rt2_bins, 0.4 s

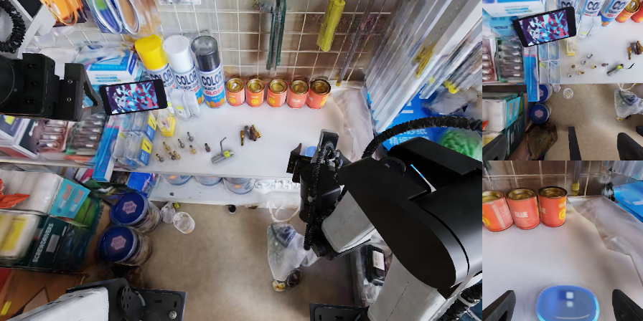R 368 -156 45, 94 -18 -28, -18 -98 3, 87. L 271 273 313, 45 1 -89, 0 -100 -1, 94. Camera 57 -7 575, 46 7 -89, 7 -100 -4

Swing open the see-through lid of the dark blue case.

0 129 127 118 129 127 126 20 128 128 128 128 128 128 0
